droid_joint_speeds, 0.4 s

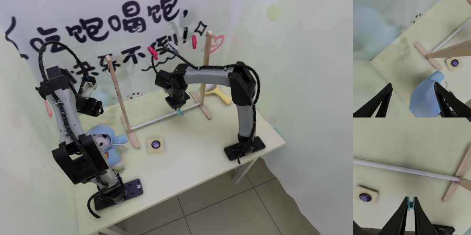R joints 44 109 90 -67 6 29, 281 -61 108, 13 -2 -99, 25 -97 5, 15. L joints 9 81 86 -76 16 41, 298 307 239, 36 -23 -90, -58 -82 -2, 79. Camera -295 157 878, 55 -20 -81, -35 -94 0

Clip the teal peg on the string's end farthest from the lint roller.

[0.19, -0.28, -0.09, 0.18, 0.29, -0.44, 0.90, 0.00, 0.00, 0.00, 0.00, 0.00, 0.00, 0.14]
